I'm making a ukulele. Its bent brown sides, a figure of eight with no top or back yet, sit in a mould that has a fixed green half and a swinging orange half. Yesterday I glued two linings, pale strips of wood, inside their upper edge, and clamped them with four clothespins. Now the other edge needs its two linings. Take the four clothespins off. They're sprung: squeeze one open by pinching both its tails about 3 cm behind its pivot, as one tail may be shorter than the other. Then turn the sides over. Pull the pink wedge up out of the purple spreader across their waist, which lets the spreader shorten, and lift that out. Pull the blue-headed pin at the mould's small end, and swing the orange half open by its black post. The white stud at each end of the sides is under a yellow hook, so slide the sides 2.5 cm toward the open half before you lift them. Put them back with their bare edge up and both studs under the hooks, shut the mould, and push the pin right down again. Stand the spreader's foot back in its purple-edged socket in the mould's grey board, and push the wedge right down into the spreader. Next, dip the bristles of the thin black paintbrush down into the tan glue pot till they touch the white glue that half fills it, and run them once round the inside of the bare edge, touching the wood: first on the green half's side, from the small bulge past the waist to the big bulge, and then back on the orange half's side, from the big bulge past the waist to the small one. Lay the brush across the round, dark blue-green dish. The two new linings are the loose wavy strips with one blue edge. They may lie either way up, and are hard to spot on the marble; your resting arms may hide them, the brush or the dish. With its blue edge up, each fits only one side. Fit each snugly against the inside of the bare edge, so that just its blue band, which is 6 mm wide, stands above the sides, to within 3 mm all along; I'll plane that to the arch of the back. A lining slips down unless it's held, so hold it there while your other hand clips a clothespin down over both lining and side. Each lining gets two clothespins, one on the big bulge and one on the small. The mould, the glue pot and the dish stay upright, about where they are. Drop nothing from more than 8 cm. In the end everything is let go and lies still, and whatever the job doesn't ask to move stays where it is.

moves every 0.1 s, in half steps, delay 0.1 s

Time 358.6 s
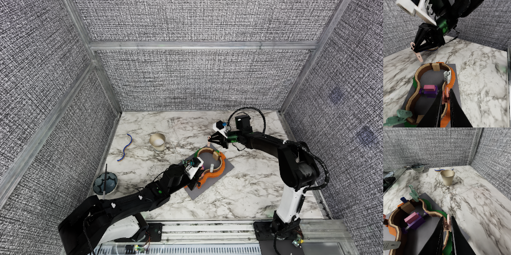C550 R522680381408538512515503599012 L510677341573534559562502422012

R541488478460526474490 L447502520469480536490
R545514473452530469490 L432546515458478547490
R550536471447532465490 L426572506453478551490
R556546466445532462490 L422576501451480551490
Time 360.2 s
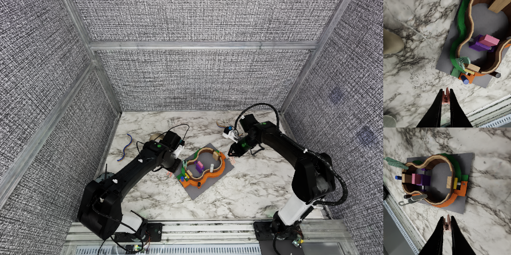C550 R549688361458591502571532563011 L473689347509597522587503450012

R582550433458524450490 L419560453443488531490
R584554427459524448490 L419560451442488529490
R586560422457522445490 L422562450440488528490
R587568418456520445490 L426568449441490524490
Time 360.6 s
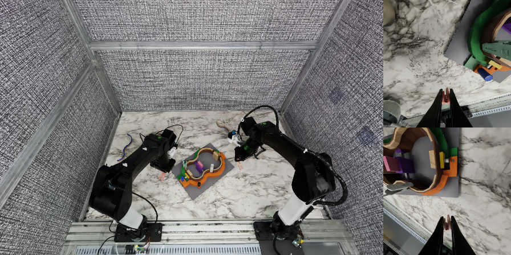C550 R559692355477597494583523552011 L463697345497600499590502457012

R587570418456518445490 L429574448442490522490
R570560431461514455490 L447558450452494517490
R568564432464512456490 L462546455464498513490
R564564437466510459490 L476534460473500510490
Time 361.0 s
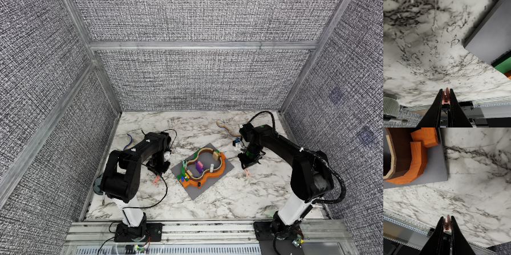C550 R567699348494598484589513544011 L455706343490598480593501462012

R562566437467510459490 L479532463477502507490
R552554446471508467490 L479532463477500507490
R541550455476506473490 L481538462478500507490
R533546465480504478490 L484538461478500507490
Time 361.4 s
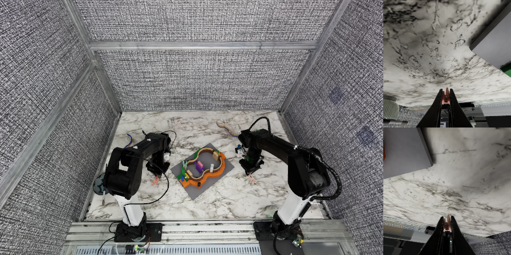C550 R573705343505597476592505540011 L454709343490597479593501462012

R528546467481504481490 L484538461479502506490
R527544465481502483490 L486534461481502506490
R524538468482502483490 L486528461481502506490
R521536469484502486490 L484522461481500506490
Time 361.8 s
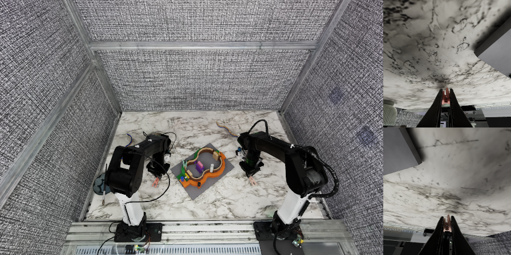C550 R574709343508596475592503539011 L454712343490597478593501462012

R519538469484502486490 L484518461481500506490
R520538467483502488490 L485516459479500506490
R520536467483502488490 L483516456479500506490
R519528469483502488490 L483516456479500506490
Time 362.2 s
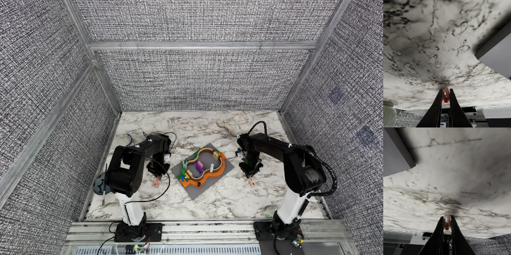C550 R574712343508596475592502539011 L454712343490597478593501462012

R519524469483502488490 L486514461481502506490
R520520467481502487490 L490506473486502504490
R520520467481502487490 L494500485493502502490
R519518464481502487490 L497498490
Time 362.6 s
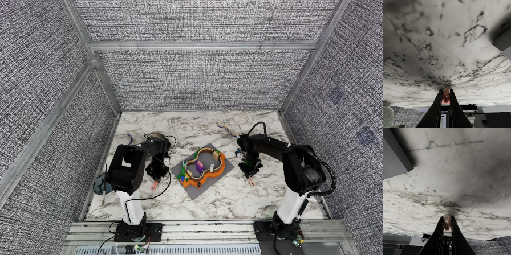C550 R574713343508597475592502539011 L453714339488595471592500462012

R520518467481502487490 L498498495
R517514468482500490490
R514506473488500492490
R508500482493500496490
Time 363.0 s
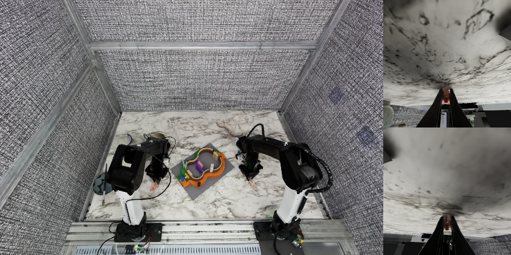C550 R576715340512594469592501538011 L452714338487594470592500461012

R503498491
R501496498
hold
hold
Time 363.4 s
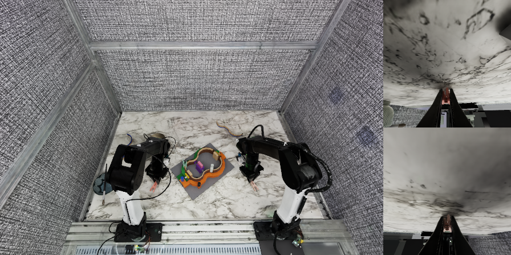C550 R576715339513594467593500538011 L452714338487594470592500461012

hold
hold
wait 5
R497498501502500501535 L501498503502500501535
R499498502502500501535 L501498503502500501535
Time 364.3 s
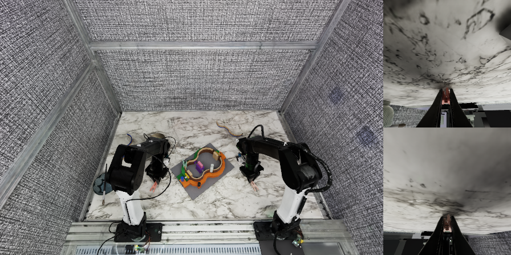C550 R576715339513594467593500538020 L452714338487594470592500461020

R499498502502500501525 L501498503500500500525
hold
hold
hold
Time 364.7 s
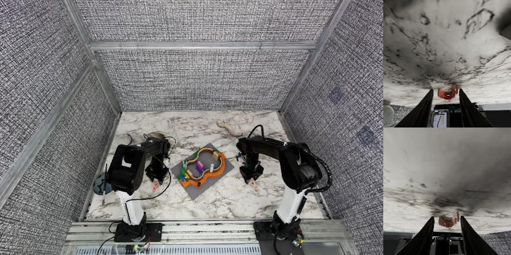C550 R576715339513594467593500538045 L452714338487595470592500461045

hold
hold
hold
hold
R487468513502498507500 L508460509506502502500
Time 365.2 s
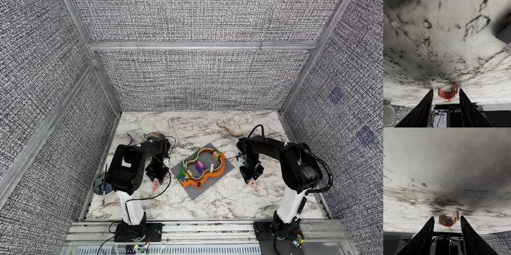C550 R576715339513594468593500538045 L452714339487595470592500461045

R476434526506498513500 L516418522513504506500
R462432529514496526500 L524408527528508510500
R452446522519494538500 L529416521537510515500
R451472507517490544500 L526446505539510516500
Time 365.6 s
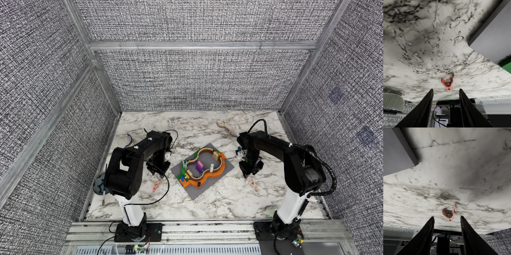C550 R572706344505597477592505539045 L456701344484597484590508458045

R447488505516488546500 L523468508541506516500
R443494512520486547500 L523482514546504514500
R442492520525484549500 L526488522553502512500
R442488527529484550500 L532488530557502507500
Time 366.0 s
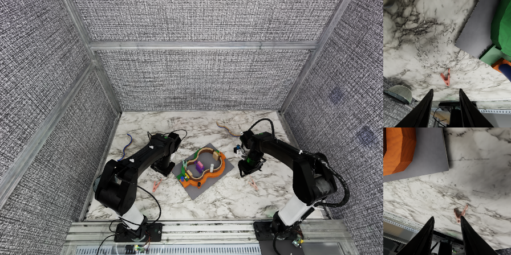C550 R566703343487598485587519545045 L461695343477597505586523454045

R441486530531482551500 L534488535561500502500
R441484530534482550500 L538488538562498498500
R441482530534480550500 L540488537563496494500
R443478531536478548500 L544486538565496489500
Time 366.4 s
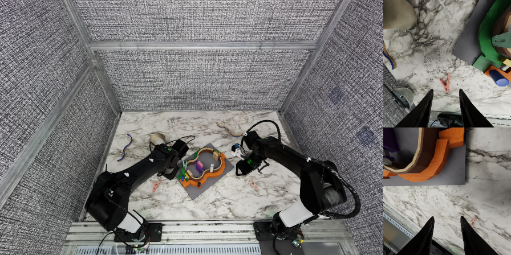C550 R559701344467594496578530555045 L466693343476592530584535458045

R442474533538478549500 L546484537565494484500
R443472531539476547500 L547480535564494480500
R443470529541476546500 L551478537565492476500
R446466528543474547500 L550476532565492471500
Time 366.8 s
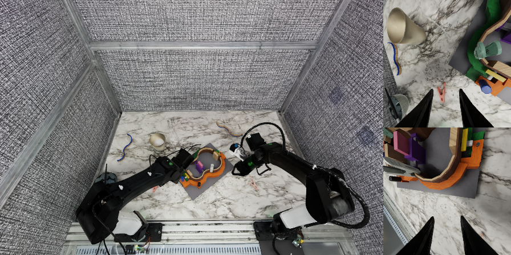C550 R553699346450586505566535566045 L472692344482582554585540466045

R449464527544474545500 L551474530564492467500
R449462525544472545500 L550470526562490462500
R449460525546472543500 L551466524560490459500
R452458522546472543500 L550464519558490454500
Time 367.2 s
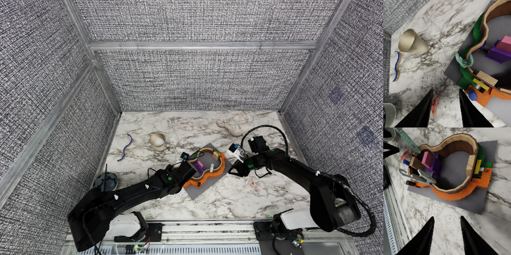C550 R547697346434575512552534578045 L478692344492568572589537475045

R454456518549472542500 L547462516557490452500
R454454516551470541500 L542462512554488447500
R458454513550470540500 L541460510550488445500
R466460514542476531500 L532462511539490454500
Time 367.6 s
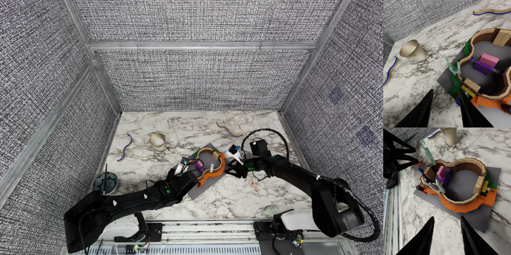C550 R542694347422561515538526589045 L483691343501552585595526483045

R471462511539478528500 L528462510535490455500
R471464509537478528500 L525464508533490454500
R473466504537478528500 L523472501532492456500
R477470505531482521500 L516476501525494464500
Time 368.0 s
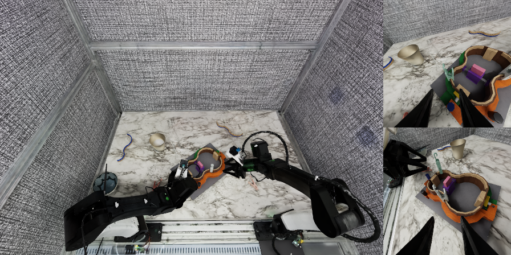C550 R539691347415550516529518594045 L486690343507541591598513487045

R478474501533480522500 L513476505518494472500
R477476500535478522500 L508478507513494479500
R478482497536478523500 L506486506510496484500
R482484498528482518500 L505490504508496488500
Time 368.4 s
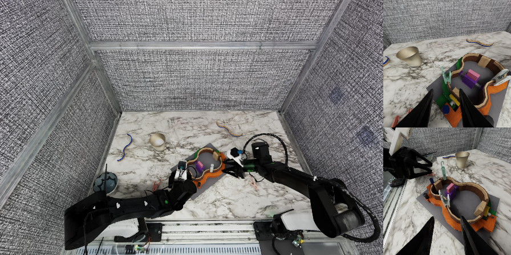C550 R537690346411542516521508597045 L488687343509536593599506488045

R487486502521488513500 L503494503508496490500
R490486505516490510500 L504496501505498491500
R490492503512492508500 L504496501504498493500
R494496500508492507500 L504494501
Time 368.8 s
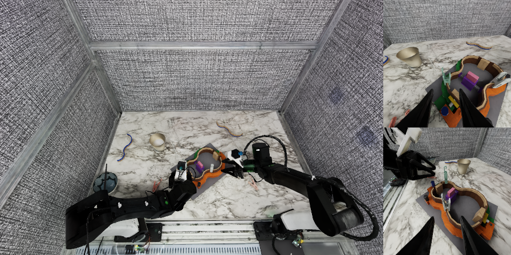C550 R536688347409538516519503598045 L488687343508533594599503490045

R494498500506494506500 L502496501
R496500499505494504500
hold
hold
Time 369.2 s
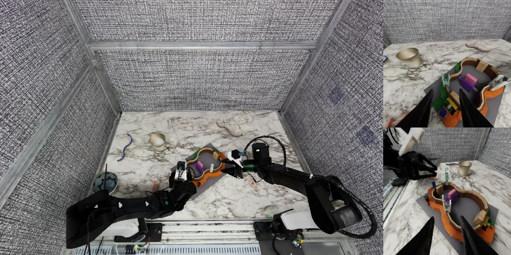C550 R535688347408535514516501599045 L488686343509532594600501490045

hold
hold
hold
hold
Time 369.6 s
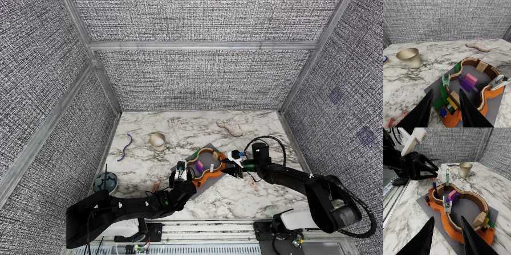C550 R535688347407535514515500599045 L488687343509532594600501490045

R475508506 L502510526
R448516510 L504520550499502504500
R433520515 L507524566
R435516524502508501500 L516518569500506500500
R459498533505512504500 L524498546504510495500
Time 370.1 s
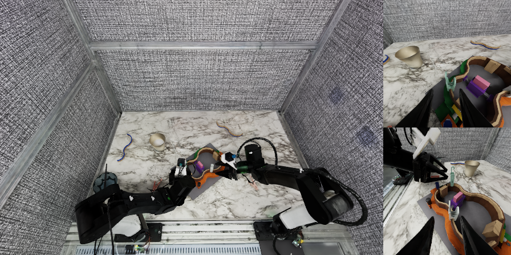C550 R527693345407536508510503599045 L486693351504535594600506494045

R478486533507512504500 L528482529505510491500
R490480528507510504500 L530470517508510490500
R492482523506508502500 L525472515507506492500
R494486517502508501500 L519476513504506493500
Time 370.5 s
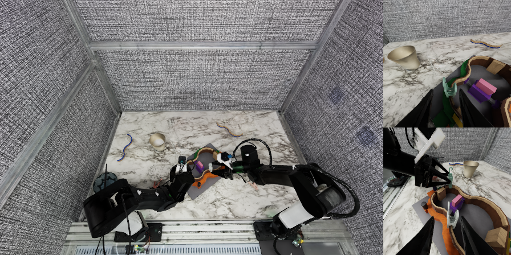C550 R524693347407535512513501599045 L487693353506535594599505491045

R495488515502506501500 L517480512504504493500
R497488514502506501460 L514484509504504495460
R498490512502504501460 L509490505503502497460
R500494506502502501475 L503496503500500500474
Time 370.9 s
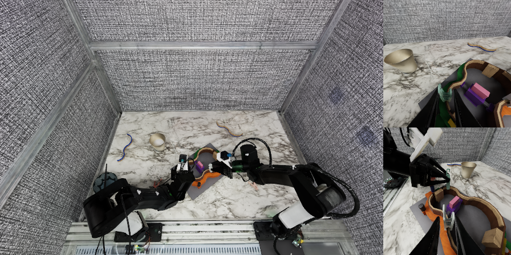C550 R524692349407535514515500599012 L489691354509532594599503489012

R500496500500500500489 L499500502500500500488
R500498500500500500489 L497502501500500500488
R500498500500500500489 L498506499499500502488
L499506497
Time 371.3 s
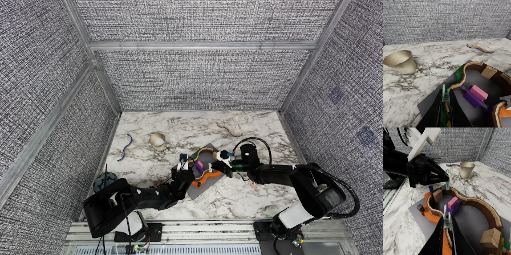C550 R524692349407535515516500599012 L490690355510532594599502489012

L497506497
L497504497
L497502497
R501478498 L497478497
R501456498 L497456497
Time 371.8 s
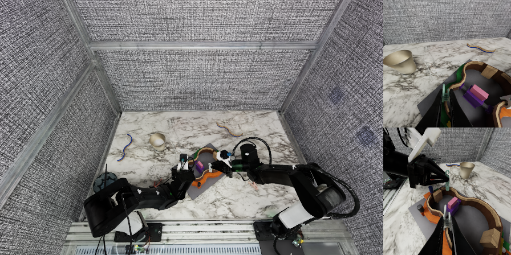C550 R524692349407535515516501599012 L490691355509532594599503489012

R501438498 L496434499497500501490
R501434498 L497422501497498503490
R502466494 L478452503483496518490
R505496491493498496490 L456490504470494532490
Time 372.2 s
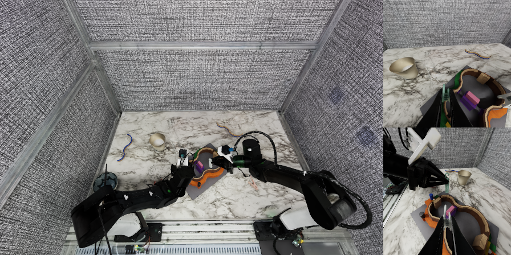C550 R523679350407532516516497599012 L490678356510531595599501489012

R505516491491498495490 L438522502459494541490
R504516493493498496490 L434534496453496543490
R502510494 L434540490448498539490
R501508496 L433538485447498537490
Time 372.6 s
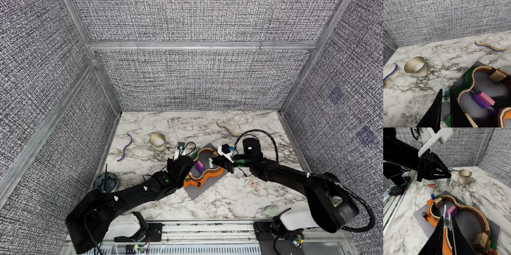C550 R524681349407534515516500599012 L481679358498548588598517493012

R501506498 L432540481445498532490
L432546477443498531490
L432552470440496528490
L431552466439496523490
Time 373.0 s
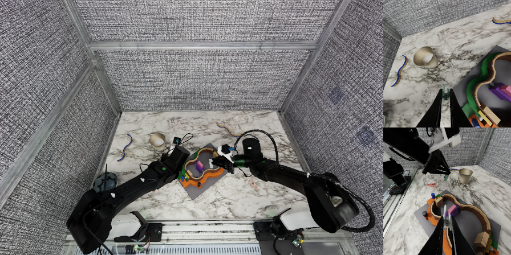C550 R524681349407535515516500599012 L471683358487567573596528492012

L433548462438496519490
L432544458438496515490
L435542455439494511490
L438540451439494506490
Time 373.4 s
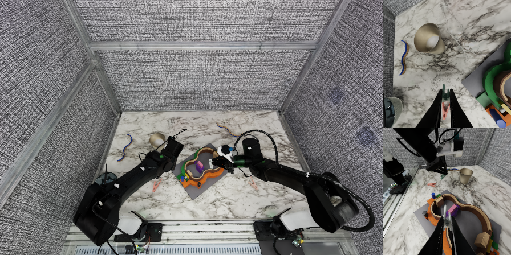C550 R524681349407535514515500599012 L461689356478583552594532489012

L440540446438492502490
L443538444439492498490
L446534441439492494490
L449532440439490492490
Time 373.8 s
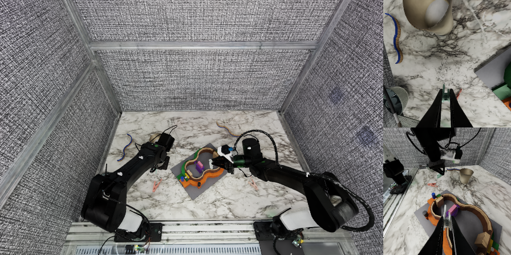C550 R524681349407535514515501599012 L451695352476593527595528488012

L454530438441490488490
L458530437441488486490
L463528435443488482490
L465528435444486479490
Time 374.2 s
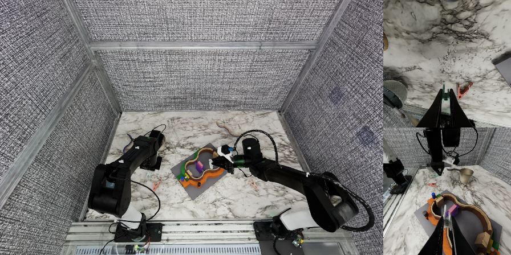C550 R524681349407535514515501599012 L443701348481598501598519490012

L468528434445484475490
L473528438448484474490
L487518447458488479490
L499514455468494483490
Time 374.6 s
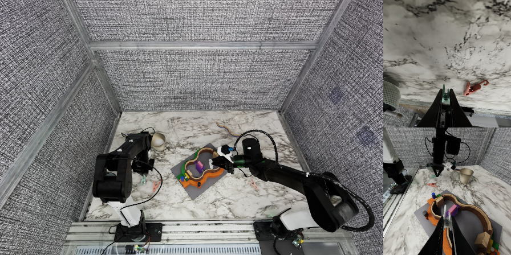C550 R524681349407535514515501599012 L436707342492597479600508497012

L505512461477496488490
L505514466479496488490
L501514466480496491490
L502516469483498494490
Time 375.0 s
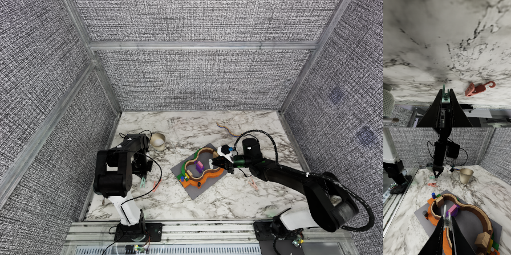C550 R524681349407535514515501599012 L435710341496596474600503498012

L503514472485498495490
L506516470486498497490
L504518470484498497490
L505516468484498497490
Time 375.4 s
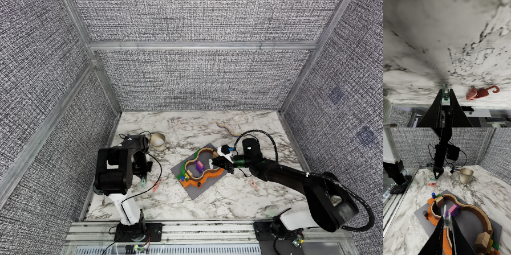C550 R524681349407535514515501599012 L435713341497596473600503498012

L504510470486498497490
L504502470486498497490
L504500470486498497490
L504500470486498497490
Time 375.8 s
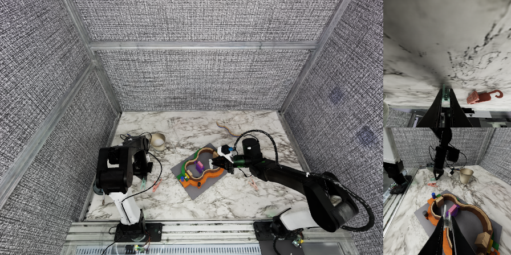C550 R524681349407535514515501599012 L435714341497596473600503498012

L504500470486498497490
L504500470486498497490
L503498473488498498490
L502498482492498499490
L501496490
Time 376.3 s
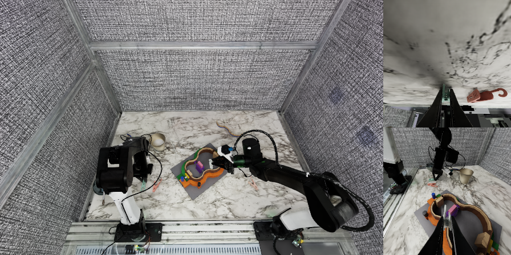C550 R524681349407535514515500599012 L436714338498595468600502498012

L501496496
hold
hold
hold
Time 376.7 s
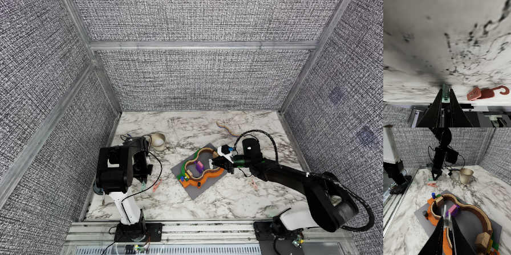C550 R524681349407535514515500599012 L436714337498594467600501498012

hold
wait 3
R515496505490510492490 L499500502500500500534
R532494513480520485490 L499500502500500500534
R545498516472530478490 L499500502501500498526
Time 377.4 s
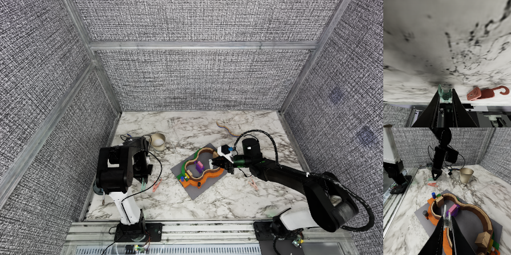C550 R524682349408538514516503599012 L436714337498594467600502499044

R557500519469536473490 L499500502
R563516513462538468490 L499500502
R567530508459538467490 L499500502
R571538503457538466490 L500470513
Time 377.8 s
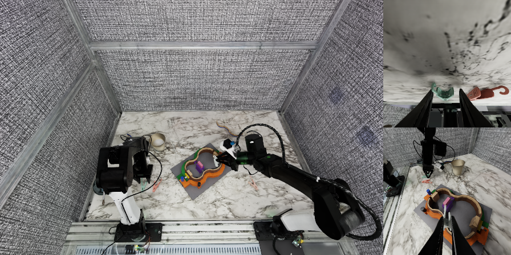C550 R531680353416550522532512594012 L436714337499594467600501499045

R573538497459536467490 L499442523
R557526494469528473490 L499442523
R558524492469528473490 L499462508
R563526490468530470490 L500484487
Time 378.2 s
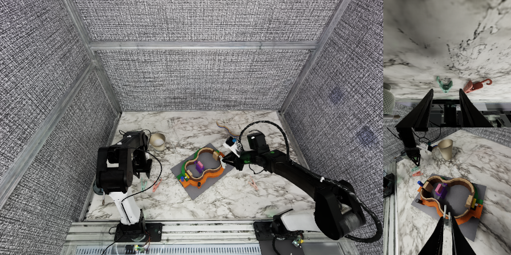C550 R539685353427565524547521586012 L436707342499595469600501499045

R575528492465532467490 L501492485
R580532489464534464490 L500494494
R582540482460534463490 L499494496
R582546475456532462490 L501494496
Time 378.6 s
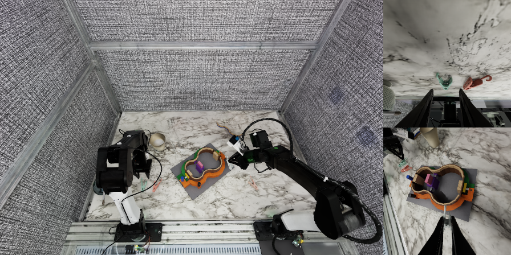C550 R548687354441577524562524575012 L436707340499594467600501499045

R586548470454532461490 L501496498
R587544469455532459490 L500496500
R589542463455530459490
R588540460455528457490
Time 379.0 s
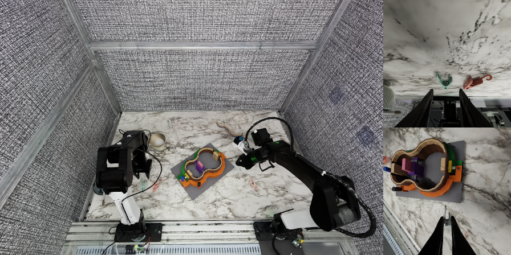C550 R559693352458589516576525560012 L436707340499594466600501499045

R589538457455528457490
R590536453455526457490
R592534449455524457490
R592532447454524457490
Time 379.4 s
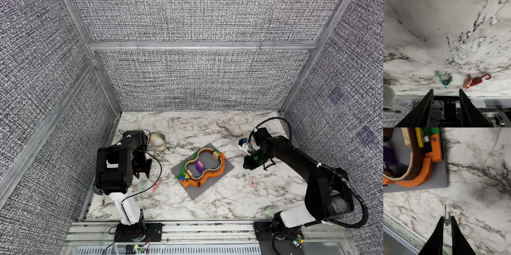C550 R570699350476597503587520546012 L436706340499594467600501499045

R592532443454522457490
R592530441452520456490
R590528440454516457490
R583526442455514459490
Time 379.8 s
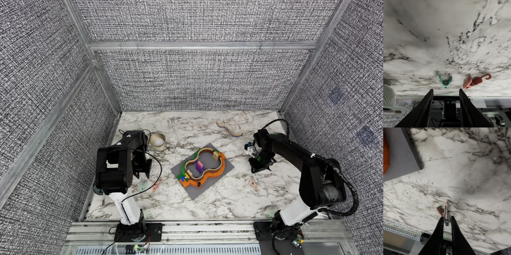C550 R582705345493599486593511534012 L436706340499594467600501499045

R569518447461510465490
R552518452469508473490
R541516459476506479490
R532516462478504484490
